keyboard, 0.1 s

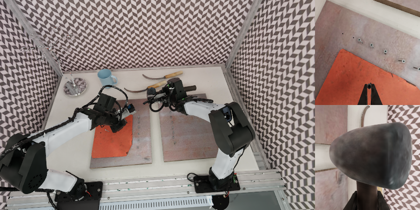R 17 724 546, -44 59 68, -11 -79 61, 24. L -173 752 385, 40 86 32, 49 9 -86, 5. Camera 847, -1 84 54, 100 1 0

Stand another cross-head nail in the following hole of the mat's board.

R> x24 L> d2 f1 w12 i2 q2 l5 x5
